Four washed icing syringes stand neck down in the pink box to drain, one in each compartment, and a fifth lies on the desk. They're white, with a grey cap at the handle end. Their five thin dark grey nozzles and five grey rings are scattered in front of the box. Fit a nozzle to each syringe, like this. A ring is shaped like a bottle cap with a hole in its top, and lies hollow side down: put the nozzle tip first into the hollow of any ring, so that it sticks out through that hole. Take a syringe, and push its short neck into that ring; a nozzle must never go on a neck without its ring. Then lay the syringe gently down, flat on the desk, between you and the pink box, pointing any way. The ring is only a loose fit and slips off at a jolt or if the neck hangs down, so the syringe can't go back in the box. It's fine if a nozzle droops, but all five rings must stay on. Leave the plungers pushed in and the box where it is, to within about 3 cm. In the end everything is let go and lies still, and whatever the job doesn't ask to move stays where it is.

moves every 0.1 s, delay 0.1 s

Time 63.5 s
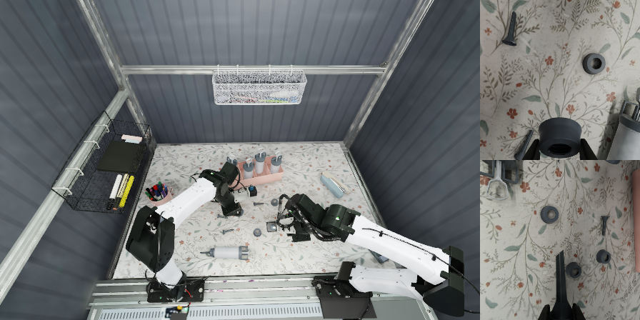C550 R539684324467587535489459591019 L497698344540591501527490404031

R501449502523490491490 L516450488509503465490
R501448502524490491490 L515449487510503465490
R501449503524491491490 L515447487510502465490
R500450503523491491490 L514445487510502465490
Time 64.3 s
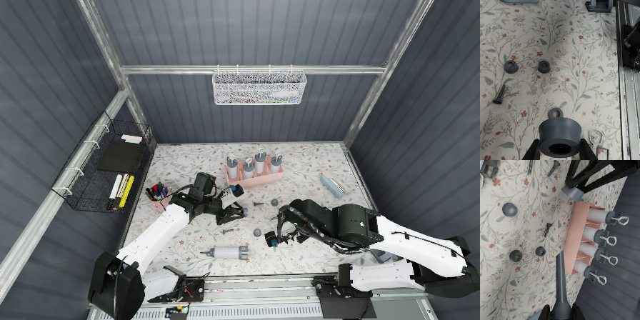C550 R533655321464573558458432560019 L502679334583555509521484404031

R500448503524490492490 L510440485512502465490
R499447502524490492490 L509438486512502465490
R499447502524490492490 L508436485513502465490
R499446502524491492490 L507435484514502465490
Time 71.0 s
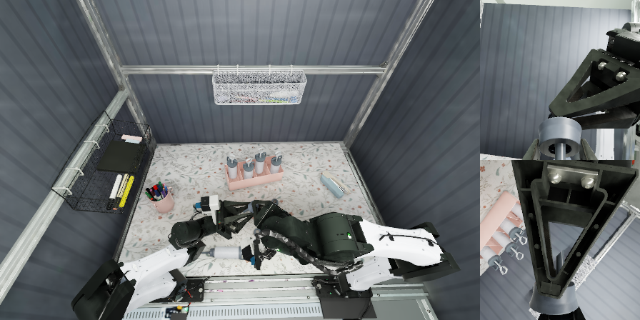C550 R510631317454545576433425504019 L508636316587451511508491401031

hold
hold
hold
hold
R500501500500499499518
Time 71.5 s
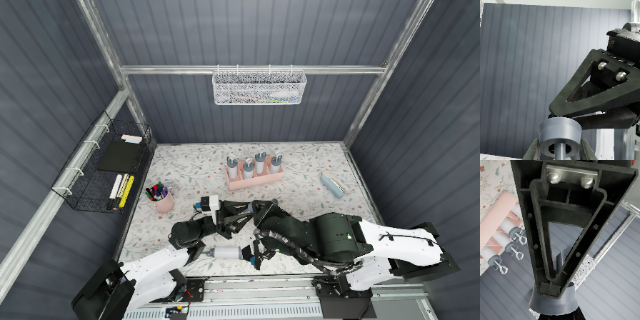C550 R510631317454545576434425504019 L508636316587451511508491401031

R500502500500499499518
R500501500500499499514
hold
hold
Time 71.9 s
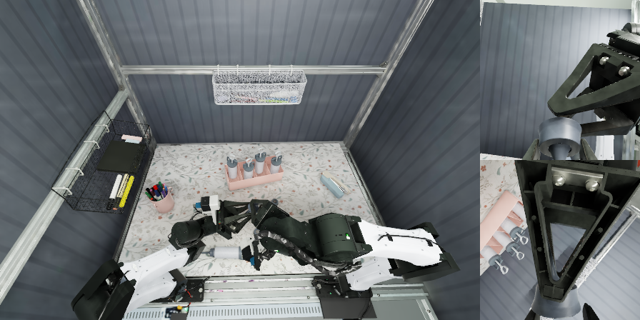C550 R510632317454545576433426504036 L508636316587451511508491401031

hold
R501498500
R501497500
R506493501499500502500
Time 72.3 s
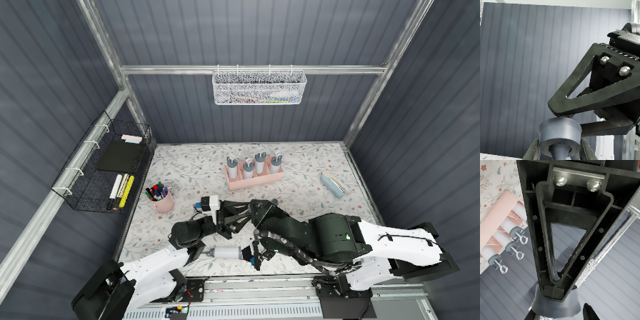C550 R510632317454545576432426503036 L508636316587451511508491401031

R510489503 L499500500
R516489508498503506500 L495501502500497501490
R521490512497505510500 L492502503499495502490
R523498520496508516500 L486503505499492503490
R521508524495511521500 L483506509497489504490
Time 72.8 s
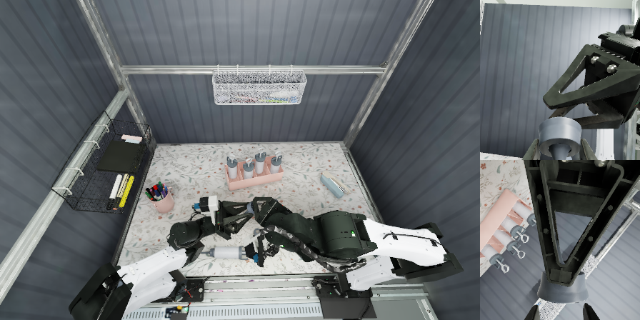C550 R513631319454545577435424506036 L506635315587451512510492401031

R515515526495512524524 L482511514495487505490
R508515527495513528524 L482514516494486506490
R505514527495513531512 L482516518493486507490
R505511528495513533500 L482516518493486507490
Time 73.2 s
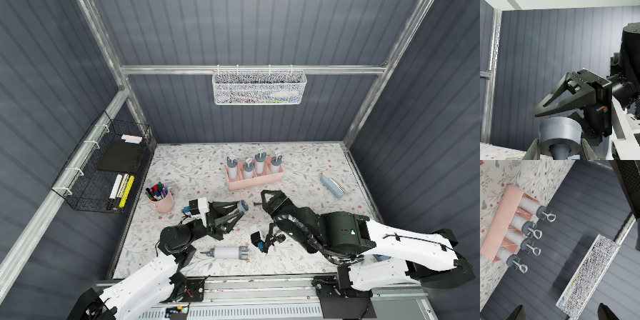C550 R520641328458542580449416517060 L499635317585453522521492403031

R506508528495513534500 L483517517492486507490
R506506528495513535500 L484518517492486508490
R506507528495513535500 L483518517492486508490
R506508528496513535500 L483518518492485508490
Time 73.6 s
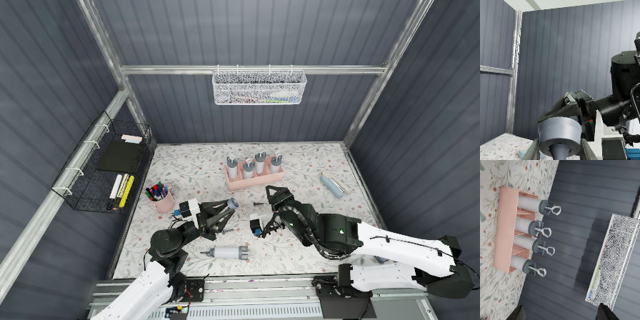C550 R523649336460538584469409527060 L493635319584456533533492406031

R506508528496513535500 L483517517492486507490
R506508528496513535500 L482513515493486506490
R506506528497513535500 L481510514494486506490
R506507528497514535500 L481507513495486506490
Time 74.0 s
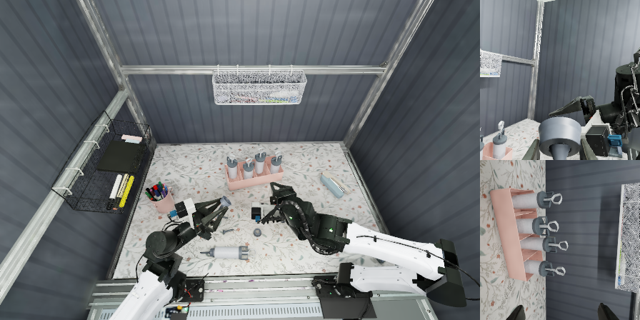C550 R527659346465533588500407535060 L487640323580464548548489413031

R505510529497513534500 L480504511496486505490
R505513530497513534500 L480501510497486505490
R506515530497513533500 L480501509497486505490
R506513530497514533500 L480500509497486505490
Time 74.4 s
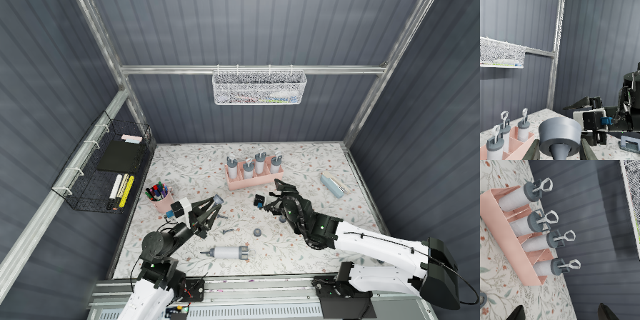C550 R530667355471529591529412538060 L481643326574471560560488421031

R506512530497514534500 L480500508497485505490
R506512530498514534500 L479499508498485505490
R507514530498514533500 L479499507498485505490
R508515530498514533500 L478499508498485505490
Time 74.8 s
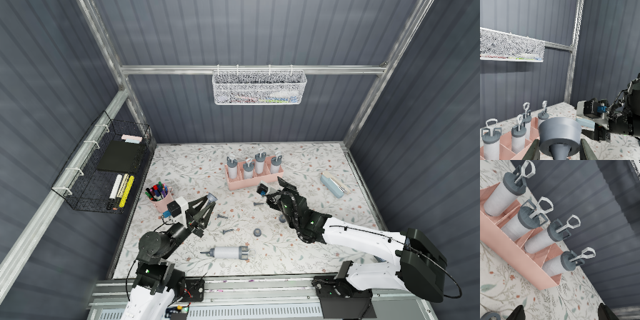C550 R533675364478528593555425536060 L476644329567477571571489430031

R508515530498514533500 L479498506498485505490
R509515530498514533500 L479497505499485505490
R508516530498514533500 L479496505499485505490
R508517530498514532500 L478496505499485505490
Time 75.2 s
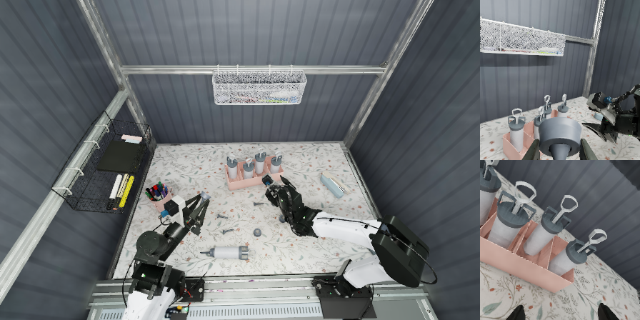C550 R536684373486529595577443529060 L471646331558483580580491440031

R508516531498514532500 L478496505499485505490
R507513532499514532500 L478495504500485505490
R505509534500514533500 L479495504500485505490
R504508535501515533500 L479494504500485505490
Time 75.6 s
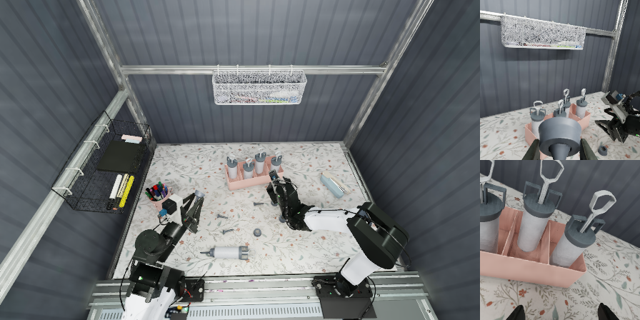C550 R540695381493533594591464519060 L465648334547489587587493452031

R501501526502511526500 L484492502501488504490
R501502523502508521500 L485492501502490503490
R500502521502506518500 L488492500502491503490
R500504523502506516500 L488491500502492503490
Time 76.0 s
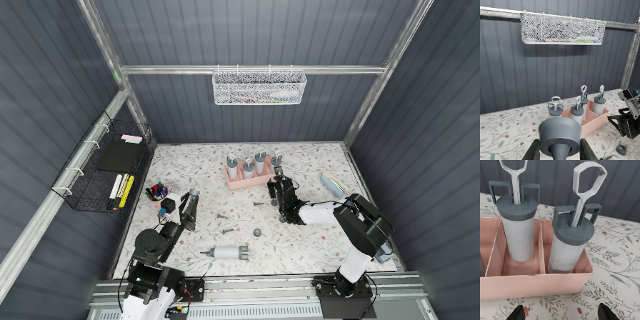C550 R541700388497534594598483509060 L461649335537493592593496462031

R500504521502505513500 L489489499502493502490
R499502518503504511500 L491488498503494501490
R499499516503503509500 L493489498503495501490
R499498515503503507500 L494490498502496501490
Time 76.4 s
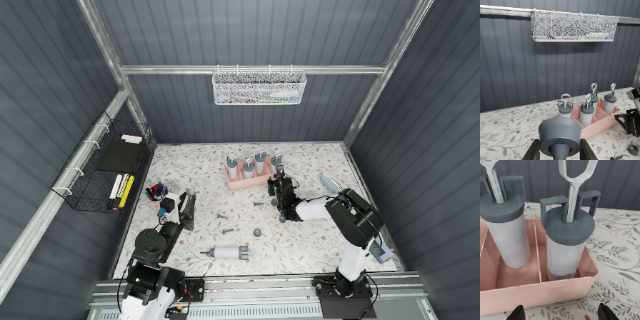C550 R542704392498536593599491505060 L459649336532495595595498468031

R499498514503502506500 L495489498502497500490
R499498514503502506500 L495488498503497500490
R499499513503502506500 L495488498503497500490
R499499513503502505500 L496489498503497500490
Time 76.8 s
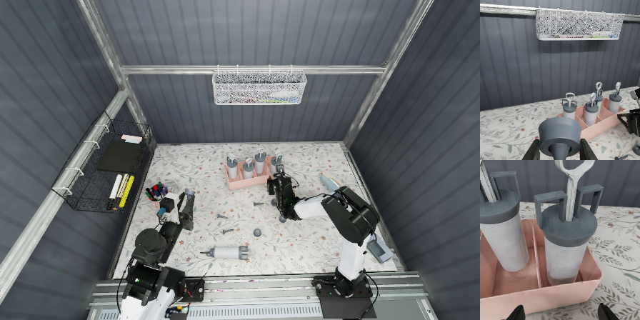C550 R542706394498536593600494504060 L458649336529496596596499471031

R499496511503502505500 L497489498503498500490
R499494509503502505500 L498488498503499500490
R499492508504501505500 L498488498503499500490
R499492508503501504500 L498488498503499500490
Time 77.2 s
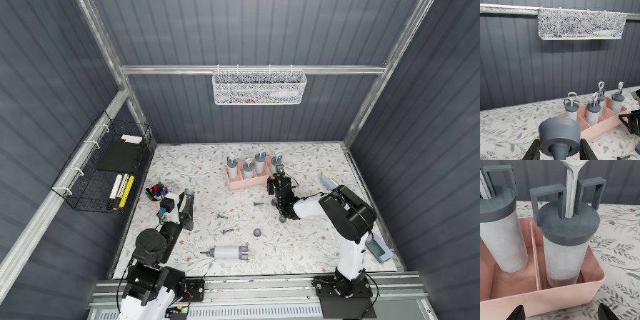C550 R542707395498536593600495504060 L457649336528496596596500472031

R500493508503501504500 L499490498
R500494507503502503500 L499494499
R500495506502502503500 L500498500
R500497504
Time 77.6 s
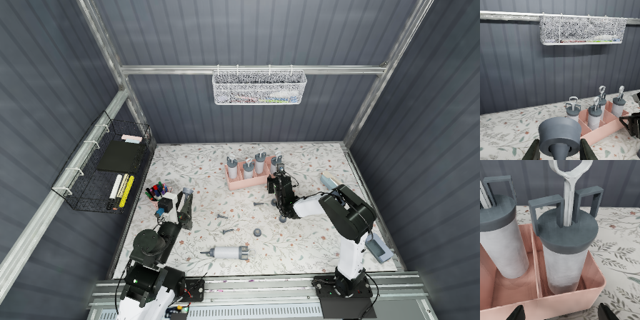C550 R541706396498534594600497503060 L457647335527494596596500473031

R500498502
hold
hold
hold
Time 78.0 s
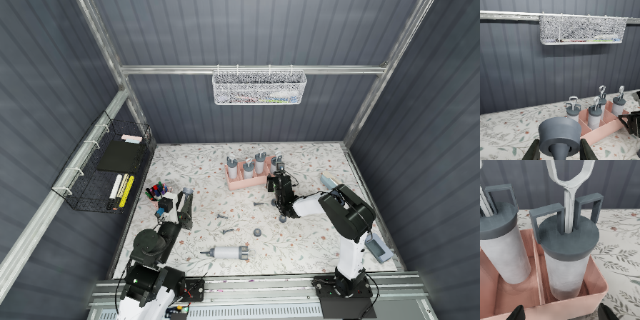C550 R541705397498533594600499503060 L457647335527494596596500473031

hold
R502501503
R502501507
R503501516
R503501522
R502503527
R500505527499497498500
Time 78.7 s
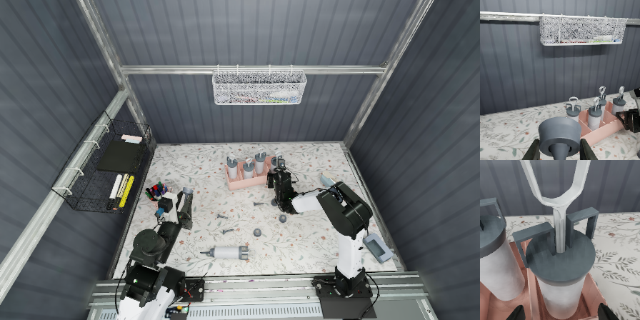C550 R542705403500532595600500500060 L457646335527493596596500473031

R499507522498496497500
R498508517497496497500
R497507510497496497500
R496506505497496497500
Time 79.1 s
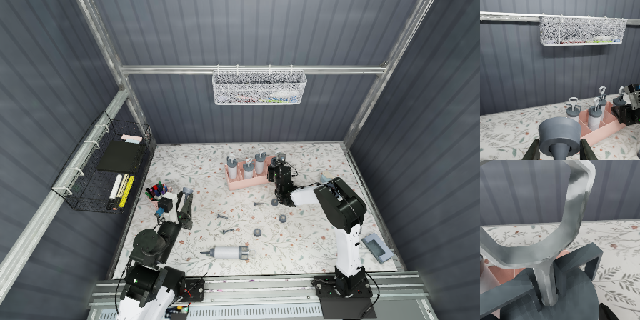C550 R543705411501531595600501499060 L457646335527493596596500473031

R496507501497496497500
R496507499497497497500
R497507499497497498500
R497506499497497498500
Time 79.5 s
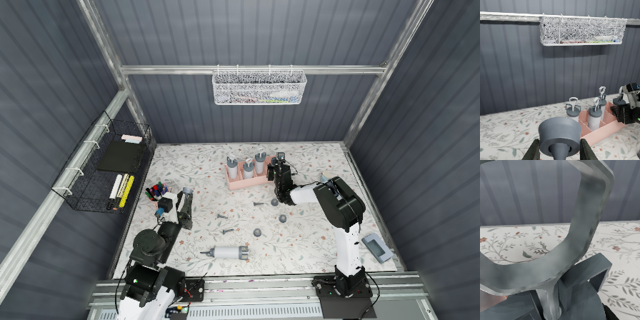C550 R543705413500531595600501500060 L457646335527493596596500473031

R497505499497497498500
R498505499498498498500
R499503499499499498469
R499502499499499499469
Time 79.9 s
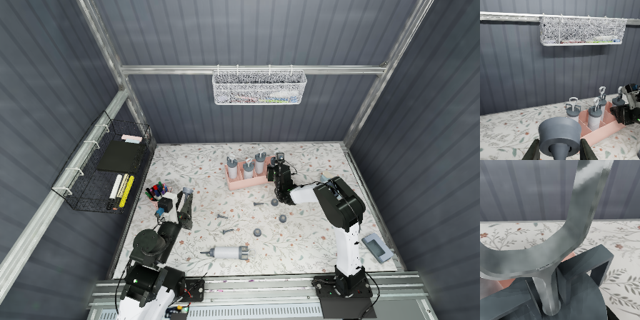C550 R542706412498533594600499502052 L457646335527493596596500473031

R500501499499500499483
R500501499500500500486
R500501499500500500486
R500501499500500500486
R500495499
R500489499
R500475499
R500460499
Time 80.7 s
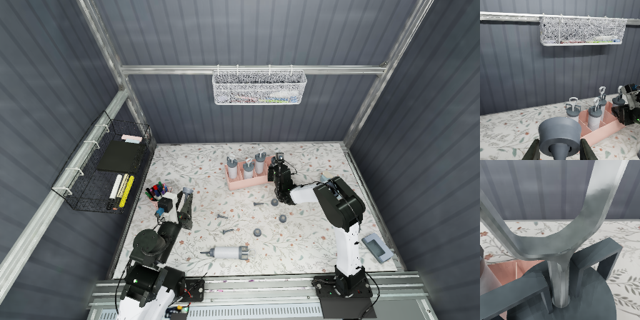C550 R542706412498533594600498502043 L457646335527493596596500473031

R500459499
R500446500503500502490
R499438500504500503490
R500436498503500503490
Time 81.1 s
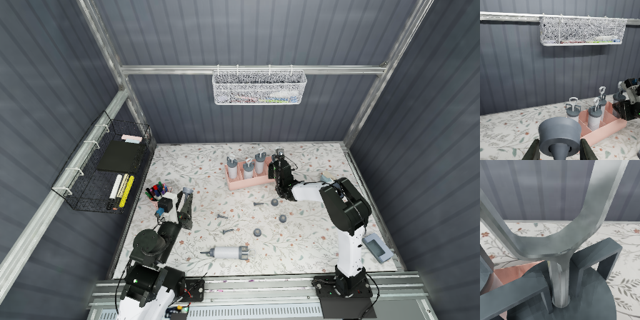C550 R543700412499537593600496503043 L457646335527493596596500473031

R500436494501501505490 L503501501499501500490
R501440490498502507490 L505503502499502500490
R502457483492504511490 L511506505498504501490
R503472478487506514490 L515508507497506502490
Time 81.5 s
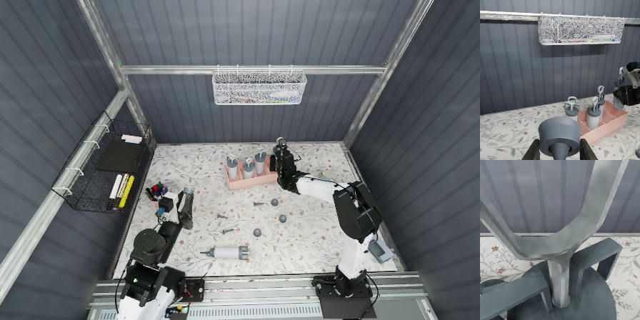C550 R543686412499539592600499502043 L458647336528494596596500472031

R503486473483507517490 L519511509496507503490
R502494471480507518490 L521513509495508504490
R501496469480507519490 L523514508496509504490
R501494469480508520490 L523514508496509503490
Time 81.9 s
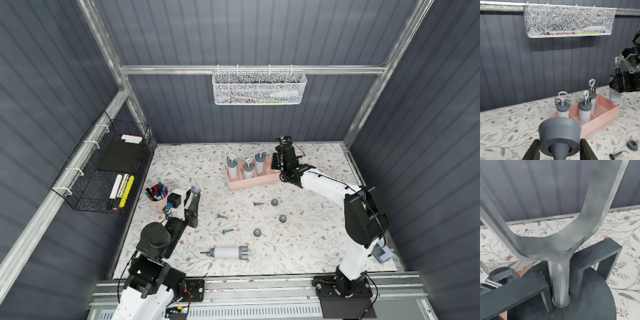C550 R544684406499555583599510494043 L463650338535500594594501465031

R501491469480508520490 L524513507497509503490
R502490470480509521490 L526515506496510504490
R501489469481509521490 L526517505496510504490
R503491469480509520490 L525517505496510504490
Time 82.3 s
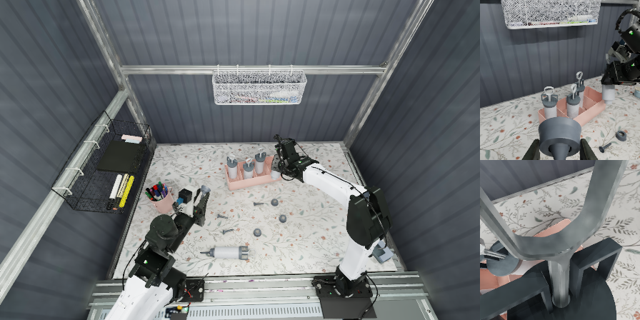C550 R543687398494572569596524484043 L470653341543505590590503457031

R502490469480509520490 L525517504496510503490
R501489469480509520490 L526517503496510503490
R500490470480509519490 L527517502496511503490
R499492469479509519490 L527517501496511504490
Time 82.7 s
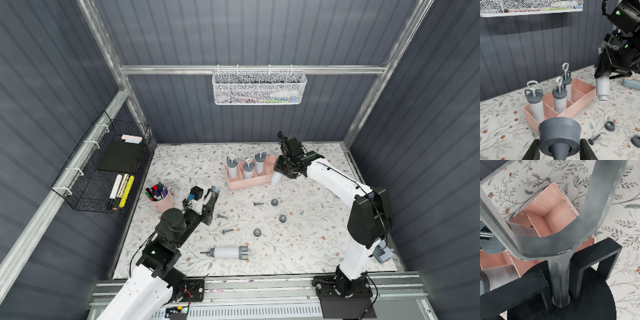C550 R544688391486584552589534469043 L478657343551512585586503448031

R498493469479508519490 L526517501496511504490
R497495469479508519490 L527515500497511503490
R496496469478508519490 L526513499497510502490
R495496469478508518490 L527511498498510502490
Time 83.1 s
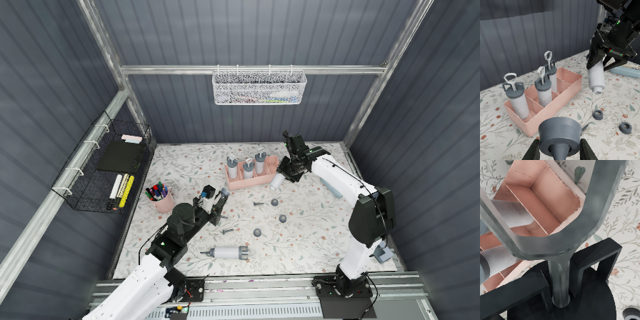C550 R544689383475590535580540454043 L486664344558520579580504440031

R494495470478508518490 L526510498498510502490
R494497470477507518490 L526509498498511502490
R494499470477507518490 L526507498498511502490
R493499470476507518490 L528505497498511501490
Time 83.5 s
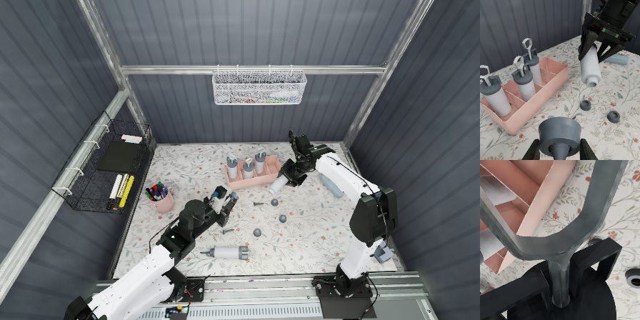C550 R544689376463591518569540440043 L494671344564528571574503433031

R492501470476507518490 L529501496499511500490
R492503468474507518490 L529501496499511500490
R492504466473507518490 L528503496499510500490
R493506465472506518490 L528504495499510501490
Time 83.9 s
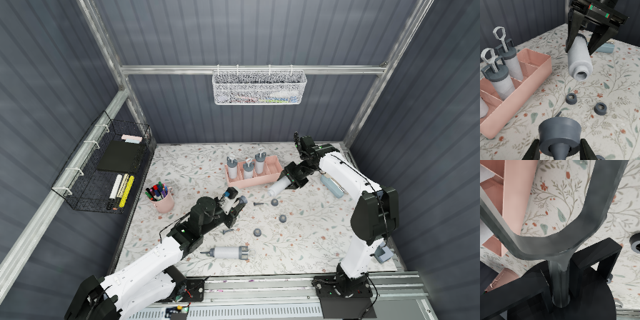C550 R542688370448586504558538428043 L502676343570534563567502425031

R491506465474506517490 L527504495499510500490
R490505468476505516490 L525502496499509500490
R489502471480504513490 L520500497500508499490
R489500476484503511490 L517497497500507499490
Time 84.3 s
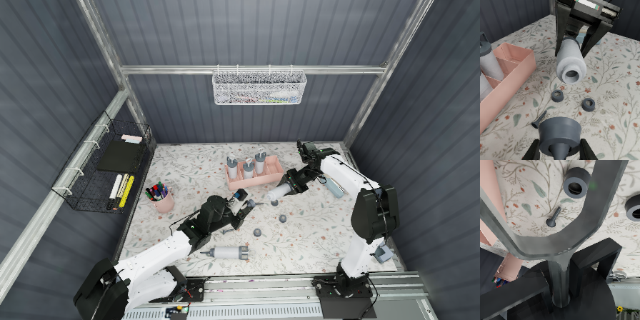C550 R541691363436577491548530418043 L509681342574539556560500420031

R490500479487503508490 L514496497501506499490
R491501481489503507490 L513495497501505499490
R491500483491502506490 L512496497500505499490
R492498486493502505490 L509497497500504499490
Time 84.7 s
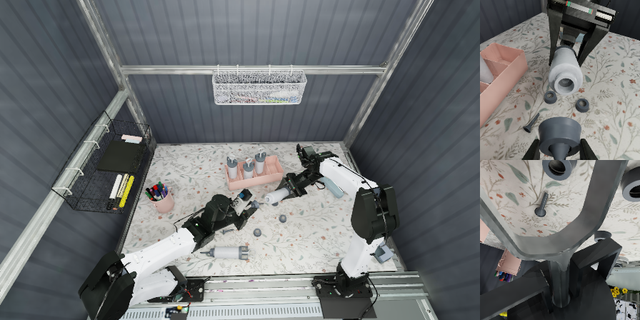C550 R539692360432571485544524414043 L512682342576540552557500418031

R491496487494501505490 L508496497500503499490
R490496486495501504490 L508497497501503499490
R491497486496500503490 L507496498501503499490
R493496487496500503490 L506496499
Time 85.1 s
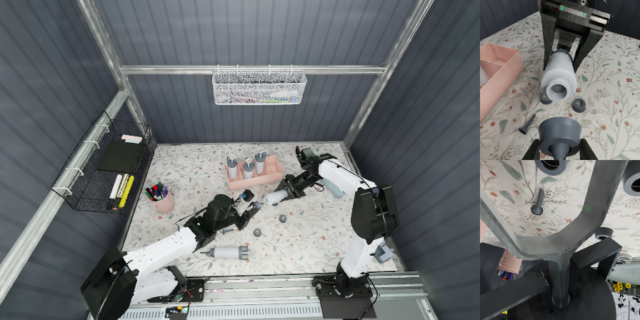C550 R537694359430569484542522412043 L514683341576540550555500417031

R495493489497500503490 L505495499
R496492489497500503490 L504494499
R496493489497500503490 L504494499
R497493489497500502490 L504494499
